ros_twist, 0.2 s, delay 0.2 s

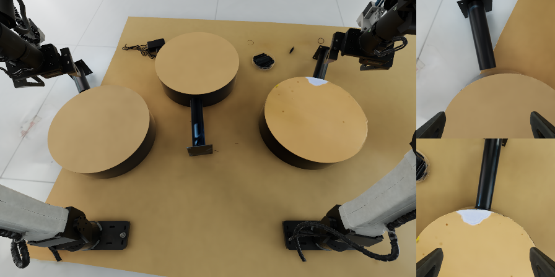R 436 -392 184, 33 -8 -94, -26 -96 -1, 94. L 398 405 181, 32 12 -94, 35 -94 -1, 94. Camera 31 -14 572, 41 1 -91, 0 -100 -1

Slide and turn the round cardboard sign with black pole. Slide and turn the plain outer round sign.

right_twist: {linear: {x: 0.074, y: -0.017, z: -0.044}, angular: {x: 0.00, y: 0.03, z: -0.13}}
right_gripper: {position: 0.094}
left_twist: {linear: {x: 0.052, y: 0.016, z: -0.048}, angular: {x: -0.01, y: 0.04, z: 0.11}}
left_gripper: {position: 0.094}
